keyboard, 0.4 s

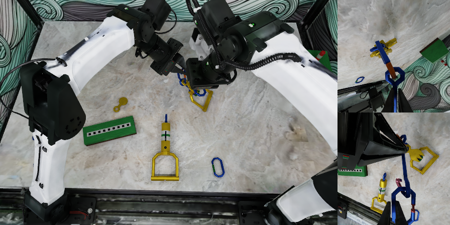R 62 490 312, -32 93 19, 93 28 22, 6. L 38 546 392, 67 74 -10, 61 -46 65, 6. Camera 698, -2 91 42, 100 2 0

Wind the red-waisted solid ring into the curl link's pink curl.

R> w1 x6 L> x6
